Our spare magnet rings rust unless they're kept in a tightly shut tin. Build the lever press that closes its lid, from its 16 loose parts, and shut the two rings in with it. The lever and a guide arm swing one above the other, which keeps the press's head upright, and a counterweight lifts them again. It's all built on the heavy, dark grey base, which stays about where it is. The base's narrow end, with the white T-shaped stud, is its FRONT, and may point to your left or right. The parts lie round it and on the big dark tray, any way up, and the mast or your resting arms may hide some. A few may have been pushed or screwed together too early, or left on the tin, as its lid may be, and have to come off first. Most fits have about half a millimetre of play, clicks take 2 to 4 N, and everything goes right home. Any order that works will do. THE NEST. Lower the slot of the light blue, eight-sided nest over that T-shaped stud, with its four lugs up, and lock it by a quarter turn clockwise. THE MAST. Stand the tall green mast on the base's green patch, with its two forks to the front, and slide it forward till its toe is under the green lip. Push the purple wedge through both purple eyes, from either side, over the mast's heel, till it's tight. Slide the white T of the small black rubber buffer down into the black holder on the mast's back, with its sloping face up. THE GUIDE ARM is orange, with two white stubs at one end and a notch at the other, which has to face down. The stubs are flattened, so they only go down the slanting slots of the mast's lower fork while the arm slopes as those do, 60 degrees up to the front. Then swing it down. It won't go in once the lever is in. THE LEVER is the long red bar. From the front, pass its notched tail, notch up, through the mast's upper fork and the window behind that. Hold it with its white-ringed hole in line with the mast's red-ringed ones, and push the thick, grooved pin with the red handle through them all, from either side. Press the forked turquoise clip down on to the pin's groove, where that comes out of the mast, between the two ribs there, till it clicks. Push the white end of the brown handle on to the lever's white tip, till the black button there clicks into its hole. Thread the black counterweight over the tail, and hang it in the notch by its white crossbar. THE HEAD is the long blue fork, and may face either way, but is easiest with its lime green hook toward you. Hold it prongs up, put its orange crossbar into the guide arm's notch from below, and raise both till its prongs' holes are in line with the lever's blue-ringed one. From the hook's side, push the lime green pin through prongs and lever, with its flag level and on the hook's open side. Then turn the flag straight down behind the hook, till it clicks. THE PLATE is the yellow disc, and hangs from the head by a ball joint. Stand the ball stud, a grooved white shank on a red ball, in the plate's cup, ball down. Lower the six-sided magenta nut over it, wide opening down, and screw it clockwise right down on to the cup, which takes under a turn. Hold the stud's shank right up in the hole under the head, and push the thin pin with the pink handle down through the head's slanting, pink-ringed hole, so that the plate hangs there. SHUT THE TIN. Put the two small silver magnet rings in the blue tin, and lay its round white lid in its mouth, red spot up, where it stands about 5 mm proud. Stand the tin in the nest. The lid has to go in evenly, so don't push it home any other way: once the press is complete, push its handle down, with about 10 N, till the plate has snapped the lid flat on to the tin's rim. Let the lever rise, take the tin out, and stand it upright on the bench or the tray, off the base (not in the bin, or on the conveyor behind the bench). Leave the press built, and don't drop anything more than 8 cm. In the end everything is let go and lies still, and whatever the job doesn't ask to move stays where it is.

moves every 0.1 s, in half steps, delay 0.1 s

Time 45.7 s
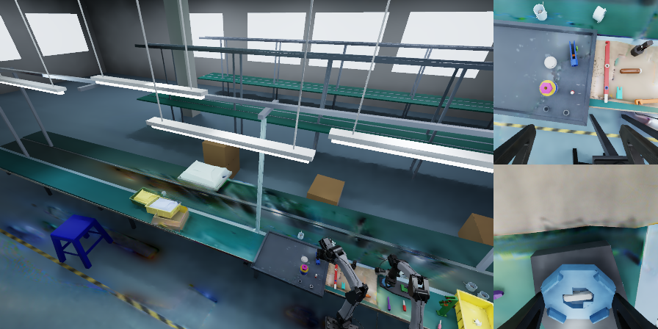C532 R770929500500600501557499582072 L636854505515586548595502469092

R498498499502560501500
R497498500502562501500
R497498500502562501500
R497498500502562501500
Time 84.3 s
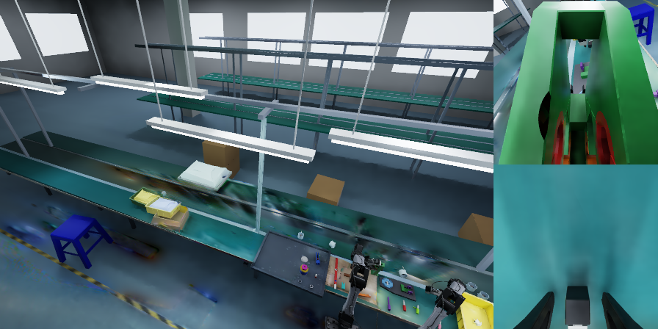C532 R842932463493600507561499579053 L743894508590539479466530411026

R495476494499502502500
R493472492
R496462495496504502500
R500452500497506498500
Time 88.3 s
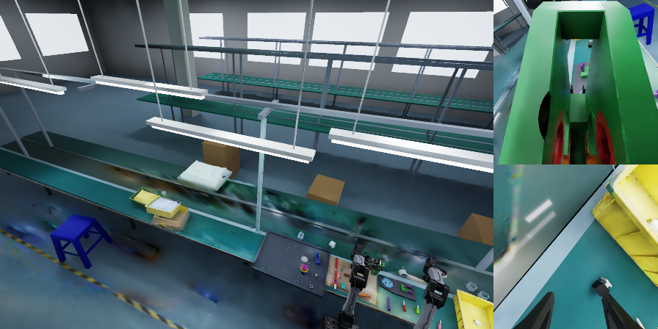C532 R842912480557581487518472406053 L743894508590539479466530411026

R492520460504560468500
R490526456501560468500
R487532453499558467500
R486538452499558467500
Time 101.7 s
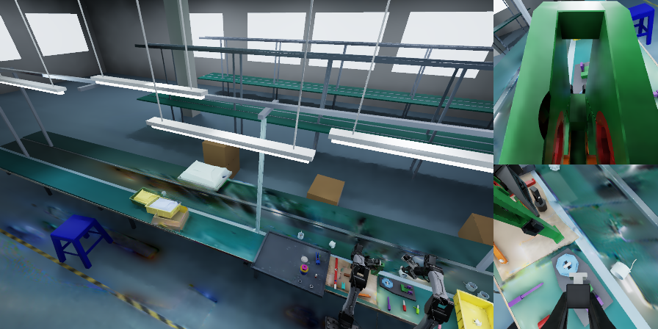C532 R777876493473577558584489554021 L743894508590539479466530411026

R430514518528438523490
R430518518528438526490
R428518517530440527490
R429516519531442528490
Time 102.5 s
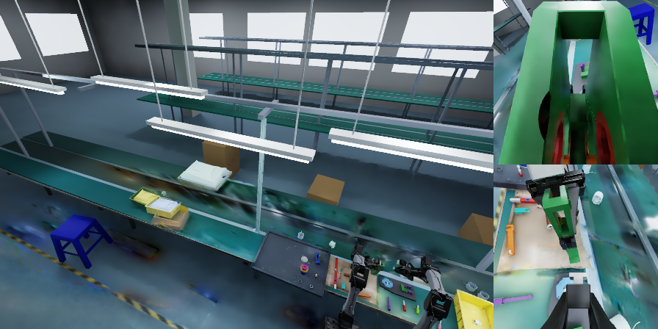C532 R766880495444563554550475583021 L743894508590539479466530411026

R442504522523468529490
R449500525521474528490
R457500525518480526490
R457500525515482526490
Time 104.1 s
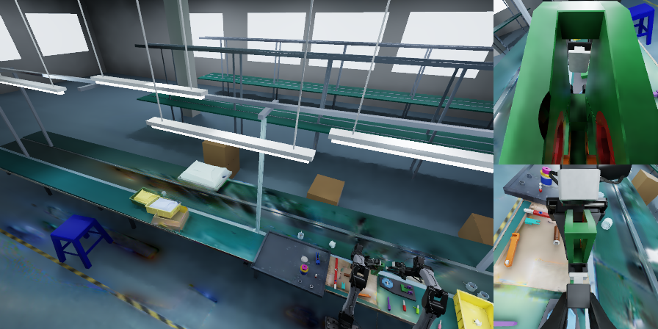C532 R756884500429551549536467587021 L743894508590539479466530411026

R486482502504496515490
R492480501504498511490
R494484501504498508490
R497490500
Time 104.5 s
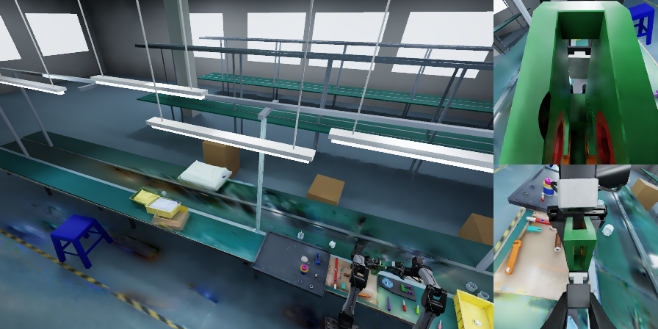C532 R754883500425546548536468588021 L743894508590539479466530411026

R500494500
hold
hold
hold
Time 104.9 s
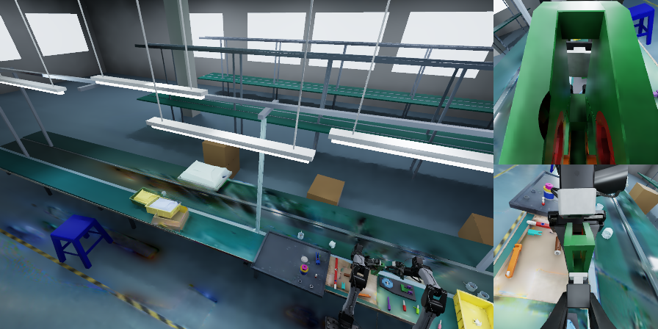C532 R753882500424544548536468588021 L743894508590539479466530411026

hold
hold
R503498502
R503498502
R503498502
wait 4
R502502501498504493490
R502500501497506488490
R501500498493510482490
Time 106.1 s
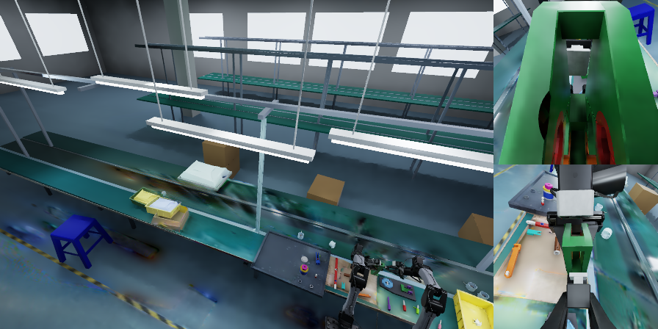C532 R754882501425545548537468587021 L743894508590539479466530411026

R497496498495510479490
R492488494495510479490
R492482491497510480490
R493484490498508486490
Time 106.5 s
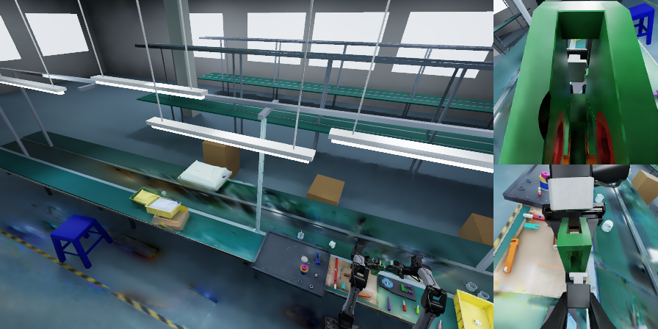C532 R753883501429552549537469587021 L743894508590539479466530411026

R497492490500506490490
R499496492500504493490
R497496490500504493490
R497496490
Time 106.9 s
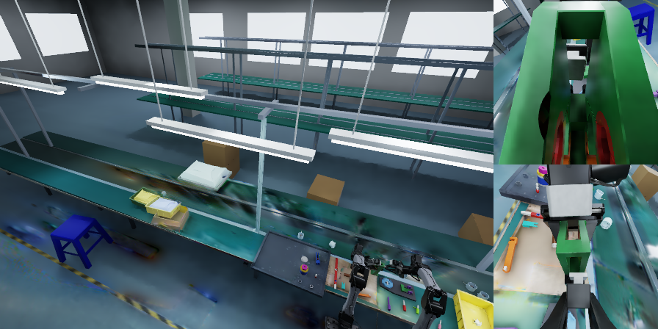C532 R753882501432554549538468587021 L743894508590539479466530411026

R496494489
R496492492
R496496495
R500500497
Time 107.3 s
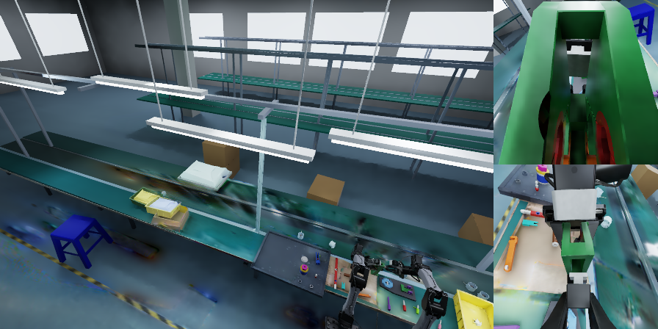C532 R753881500434556551538467586021 L743894508590539479466530411026

R501504498
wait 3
R499504502
R498506503
R498506503499498502490
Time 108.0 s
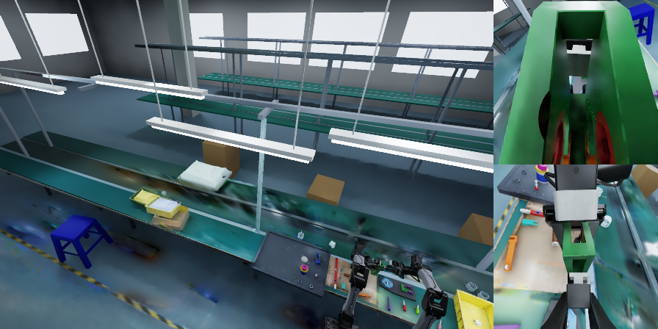C532 R753881500434556551538467586021 L743894508590539479466530411026

R496508505
R496508505
R495510506
R495512506
R497512508497496500490
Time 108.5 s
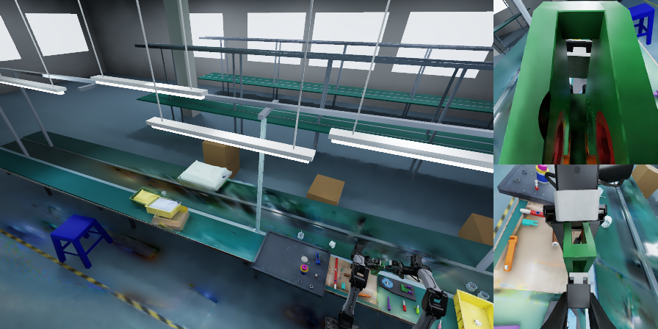C532 R752881500434556551538466586021 L743894508590539479466530411026

R498516506
R501516506
R501518506
R502520507
R501522508494498501490
R501524508494496501490
R501526508494496501490
R501526508494496501490
R501524508
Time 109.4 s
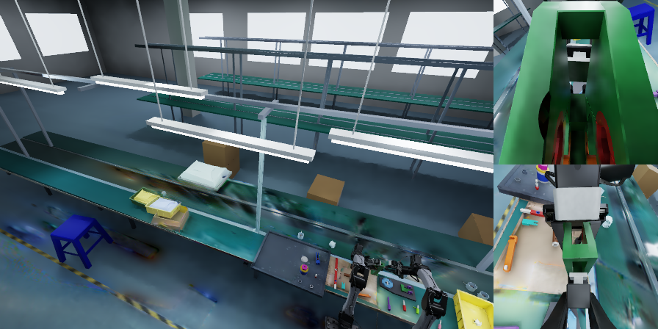C532 R752882501434556550538467587021 L743894508590539479466530411026

R501524508
R503524510
R503526510
R503526510
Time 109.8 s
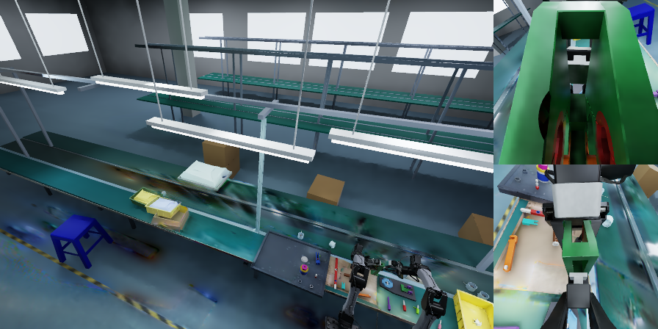C532 R752883501434556550538467587021 L743894508590539479466530411026

R503526510
R503524510
R503524510
R503524510
R503522510
R503522510
R502516507
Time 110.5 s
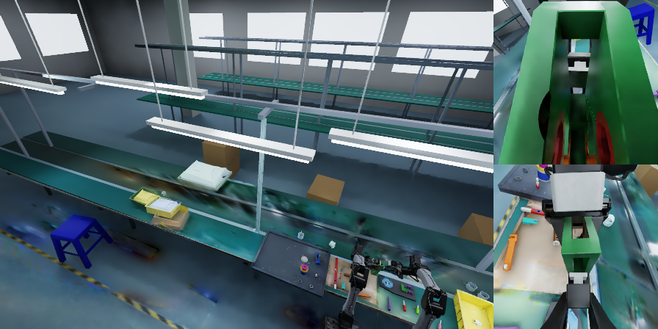C532 R752885501433556549537469587021 L743894508590539480466530411026

R504508505
R503504502 L501496498
R503502502 L502498497
R503502502 L502496497
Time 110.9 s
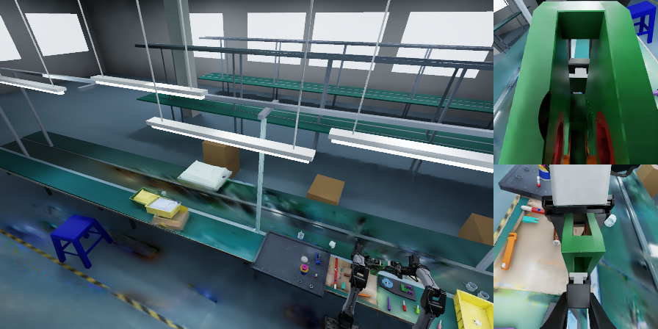C532 R752886502433556548536468588021 L742894509589540480467531411026

L502496497
L502496497
L502496497
hold
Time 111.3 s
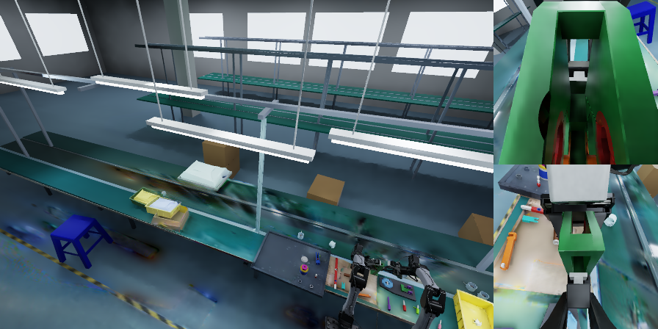C532 R752886502433556548536468588021 L742894509590540480467531411026

hold
hold
hold
hold
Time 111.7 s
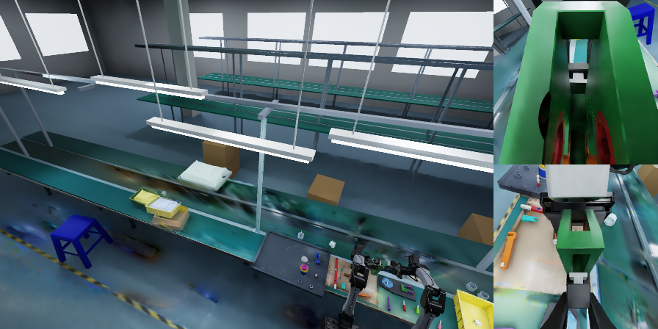C532 R752886502433557548536468588021 L743894508590539479466530411026

R500502500499498502506
R502506501498498503500
R503510502
R502512504499496504500
R502512504
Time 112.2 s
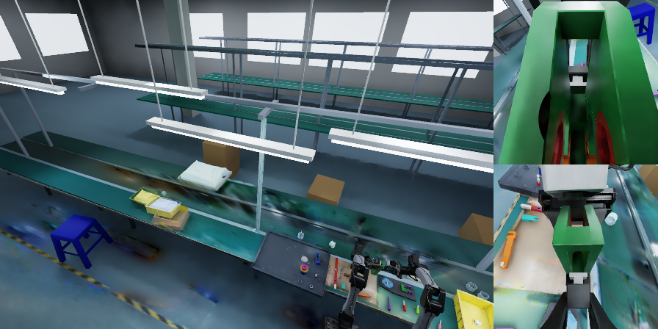C532 R752888503433557547535469588022 L743894509590539480466531411026

R502510504
R502510504
R500512503
R502510501
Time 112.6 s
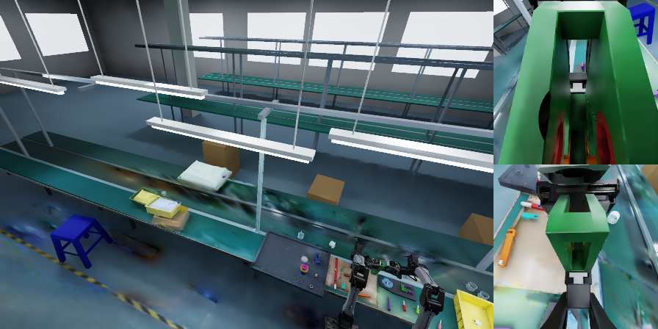C532 R753890503432558546535470589022 L743894509590539480466531411026

R500510500
R500508500
R498506499
R500506497
R500506497
R498506499
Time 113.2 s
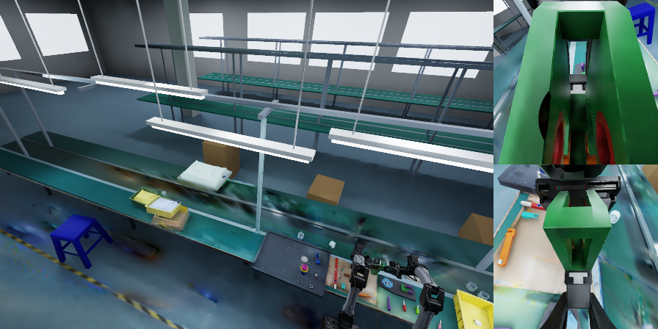C532 R753890504432558546534470589022 L743894509590539480466531411026

R498506499
R500506497
R500506497
R500504497
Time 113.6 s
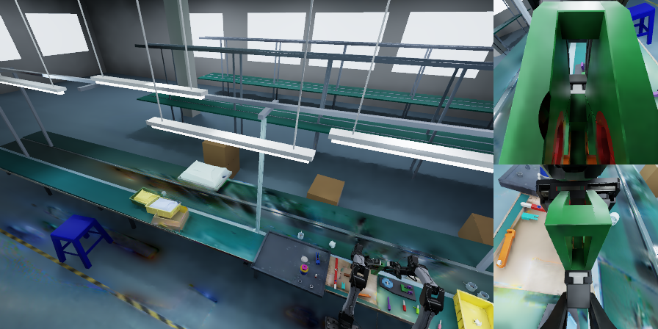C532 R753890504431556546534469589022 L743894509590539480466531411026

R500504497
R500504497
R500504497
R500504497
hold
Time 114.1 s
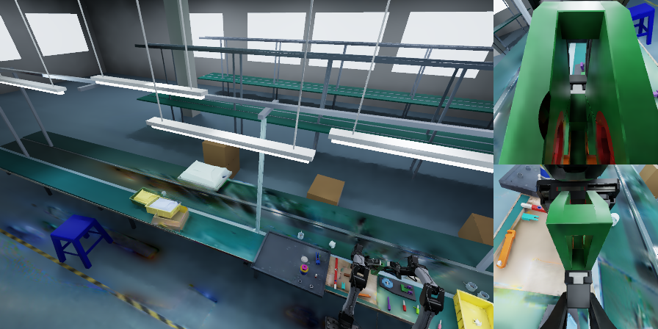C532 R753891504431555546534469589022 L743894508590539480466530411026

hold
R500502500498500499532
R500502500498500499532
R500502500498500499518
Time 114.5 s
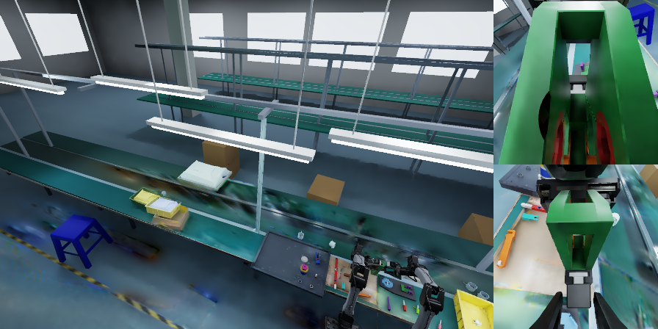C532 R753891504430555546535470589043 L743894508590539479466530411026

hold
hold
hold
R500496500
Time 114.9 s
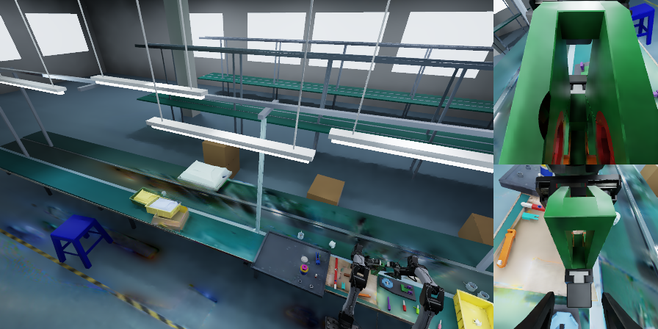C532 R753891504431556546535470589052 L743894508590539479466530411026

R499496502
R499494502
R499496502
R499494502
R499494502
R499494502
R499496502
R502496501
R502494501
R502496501
R499496502
R499496502
R501496498
R505496496499500502500
R508492493
R508488489
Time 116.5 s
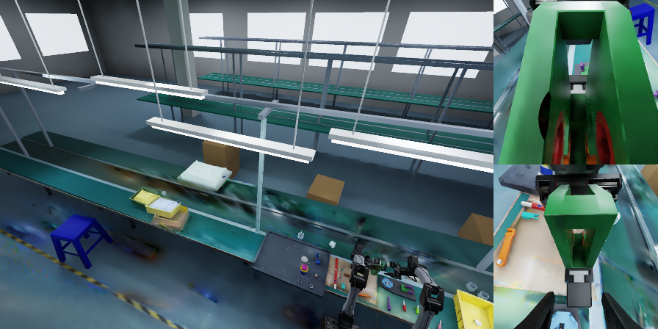C532 R753891504431556546534469589052 L743894508590539479466530411026

R513488482
R514486478495500504500
R517482477495500504500
R518482476493500502500
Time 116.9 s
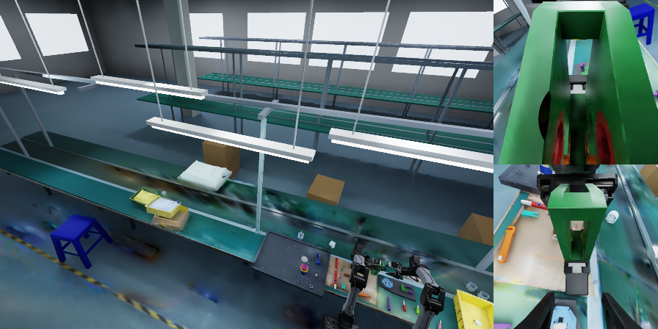C532 R756890503432556546534469589052 L743894508590539479466530411026

R518476466490504497500
R516474457485508494500
R491468441476516489493
R468454429473524485493
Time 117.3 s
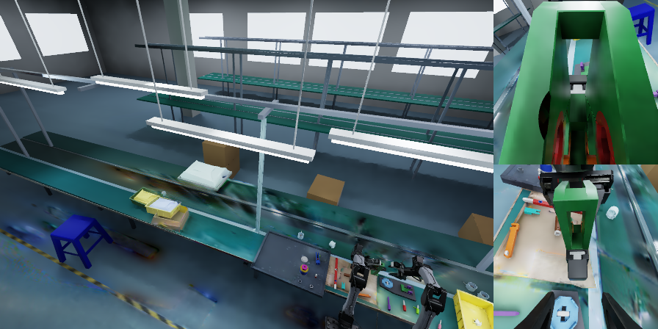C532 R759888500434560546536471589051 L743894508590539479466530411026

R465456439478522489495
R452478434470528493500
R450506433462536494500
R443524423456544495500
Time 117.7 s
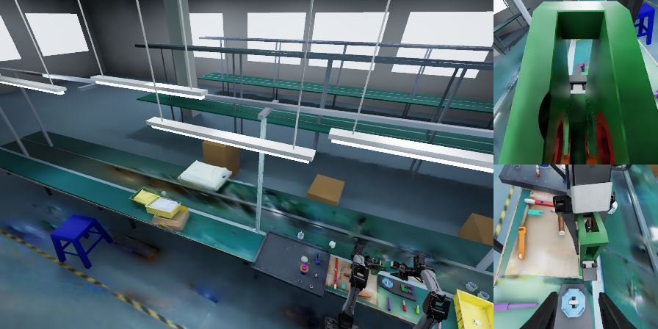C532 R754880492443568547542474587046 L743894508590539480466531411026

R444518424462550494500
R457518431468556493500
R466524438470560493500
R476532445475562494500
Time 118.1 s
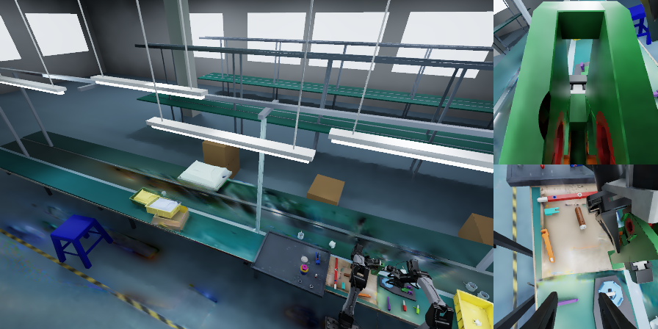C532 R742883479454578542556490582046 L743894508590539480466531411026

R481536449478564493500
R490538450483566493500
R493540455488568493500
R501542458492570494500
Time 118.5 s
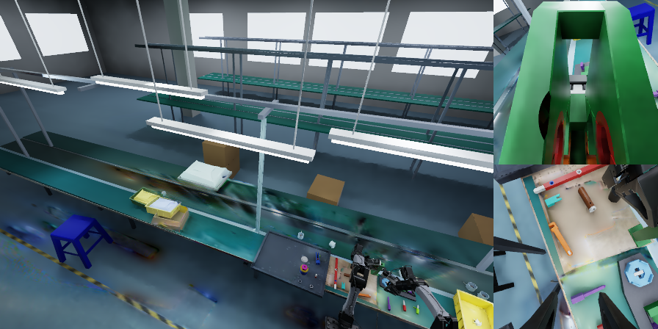C532 R736889468467586540574498567046 L743894508590539480466531411026

R506542462495570494500
R512542467499572494500
R515542469504572495500
R522542474508572496500
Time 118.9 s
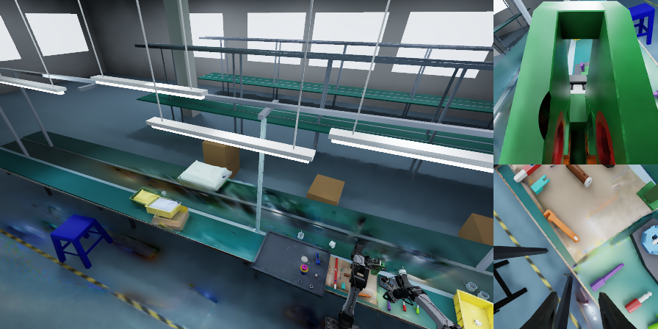C532 R733896458481590540589499546046 L743894508590539480466531411026

R524542478512572497500
R529540484517572497500
R531540485520572497500
R534538491524572498500
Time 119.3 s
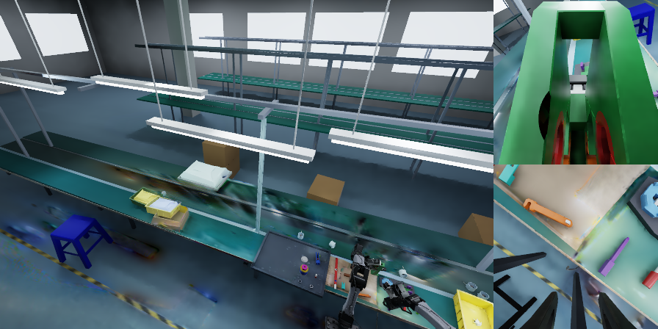C532 R734904450494590542598497520046 L743894508590539480466531411026

R535538496528570499500
R539538501533570499500
R540536507537568500500
R540536512538564503500
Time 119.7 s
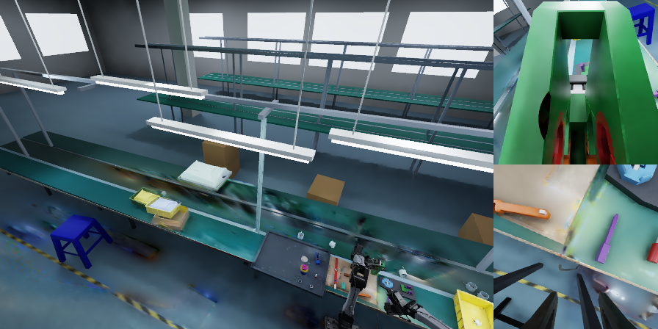C532 R737913446509588547600494493045 L743894508590539480466531411026

R540532517538556503500
R533522519535546503500
R528514523530536503500
R525508523529530501500
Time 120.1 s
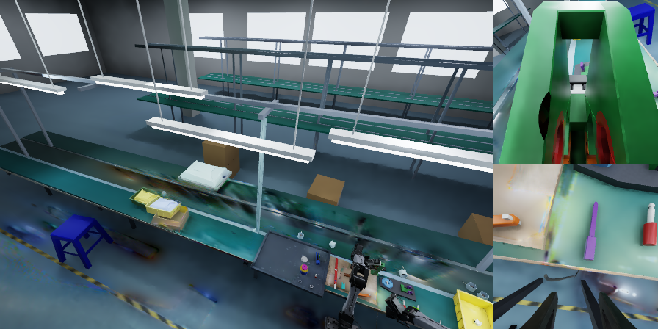C532 R741920445519584551596496471045 L743894508590539480466531411026

R525510521524526501500
R523506517518520499500
R521506515517516497500
R523508517515516496500
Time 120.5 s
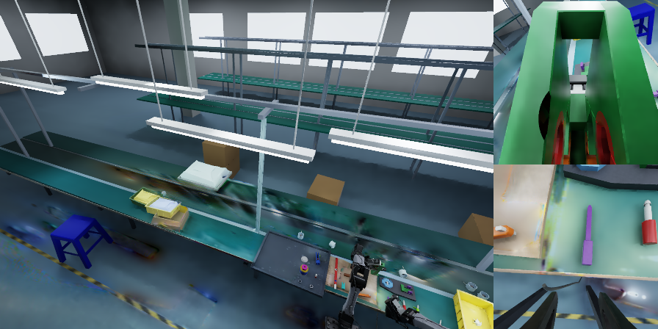C532 R742922446521581555593500464045 L743894508590539480466531411026

R523510512514514495500
R524510511514514495500
R524512511511512496500
R524510508511512496500
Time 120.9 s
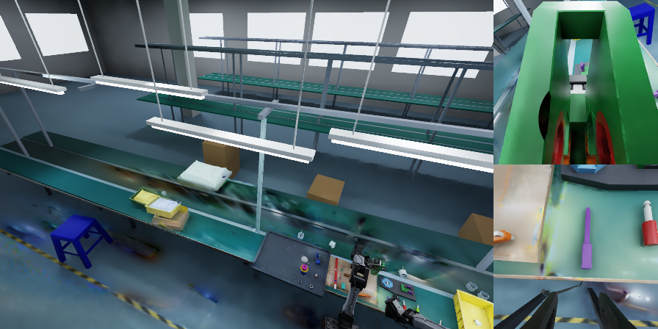C532 R743923447522580556592501462045 L743894508590539480466531411026

R521504508509510494500
R515502506509508494500
R515502506509508494500
R515500506509508494500
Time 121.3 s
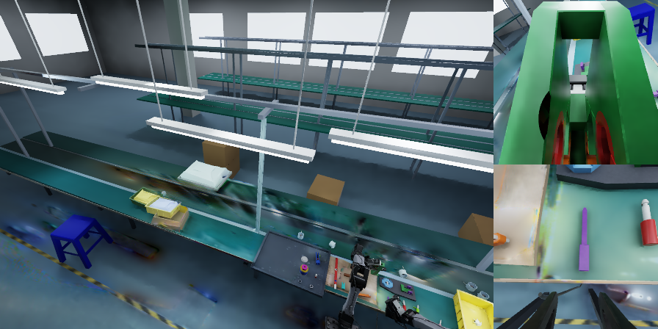C532 R744924447523580556592502460045 L743894508590539480466531411026

R515500506509506494500
R514500505506506495500
R509500504505504496500
R508498503
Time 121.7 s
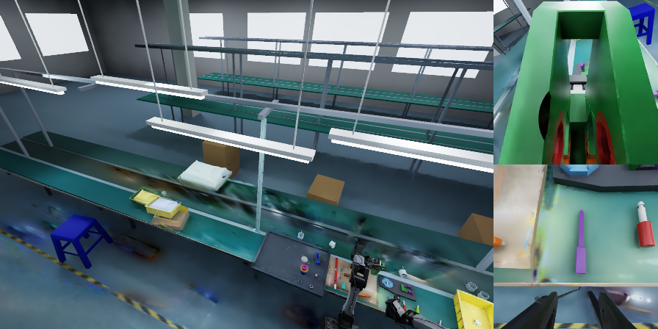C532 R745924448525578558591501459045 L743894508590539480466531411026

R504500501
hold
hold
hold
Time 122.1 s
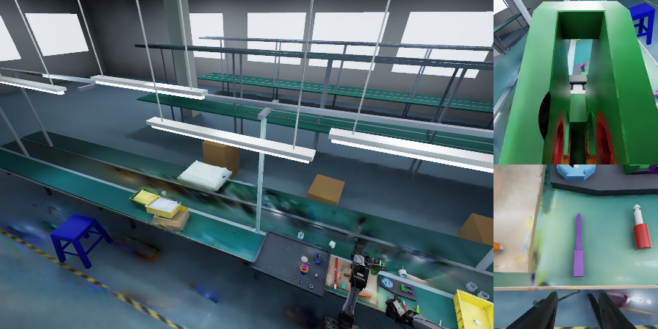C532 R746924448527577558591501458045 L743894508590539480466531411026

R499504504502500501500
R498506509
R499510512
R500510513
R500510513
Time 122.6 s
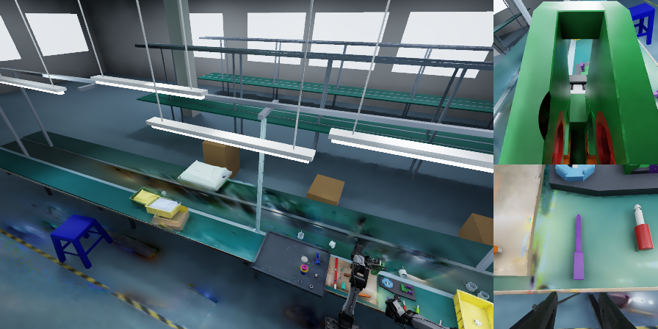C532 R746925449528576558590501456045 L743894508590539480466531411026

R498510513
R495510514502496504500
R495510514502496504500
R495510514502494504500
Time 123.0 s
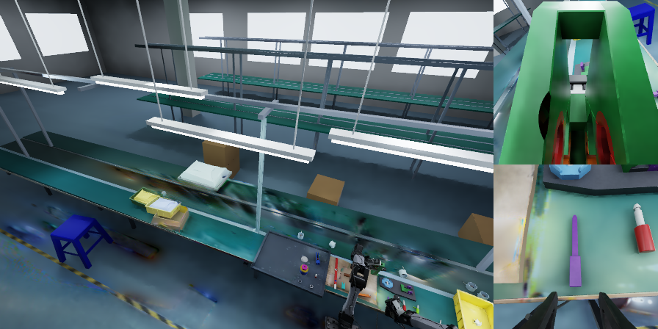C532 R748927450530576558589500454045 L743894508590539480466531411026

R492512514500494503500
R490512513499492504500
R490512513499492504500
R490510513501492506500
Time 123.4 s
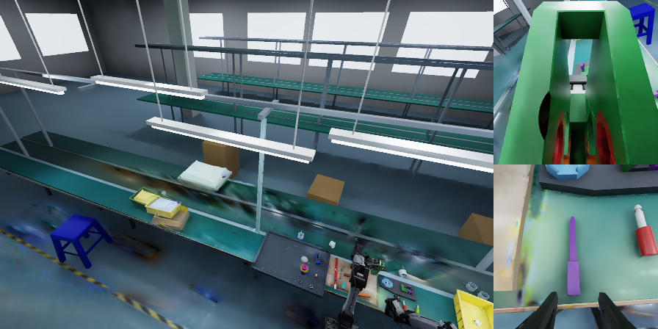C532 R749929452531575558589500454045 L743894508590539480466531411026

R489512512501492506500
R488512513499492504500
R488512513499492504500
R489514512498492506500
